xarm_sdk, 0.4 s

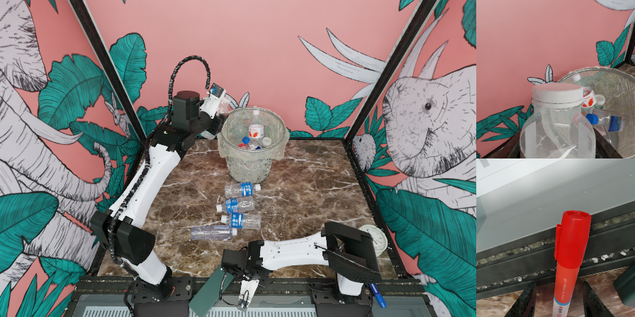R 45 -5 17, 1 -2 -100, 36 93 -1, 43. L 466 119 425, 85 -42 -31, -50 -84 -24, 56. Camera -118 50 884, 64 0 -77, 1 -100 1
right.set_servo_cartesian([45.2, -5.1, 17.1, -179.3, 0.6, 159.0])
right.set_gripper_position(402)
left.set_servo_cartesian([466.2, 118.6, 424.8, -142.7, -66.9, -65.7])
left.set_gripper_position(530)

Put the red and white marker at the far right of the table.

right.set_servo_cartesian([47.2, -2.3, 15.4, -179.8, 0.4, 157.8])
right.set_gripper_position(29)
left.set_servo_cartesian([531.0, 82.6, 457.4, -28.3, -82.2, -175.5])
left.set_gripper_position(363)
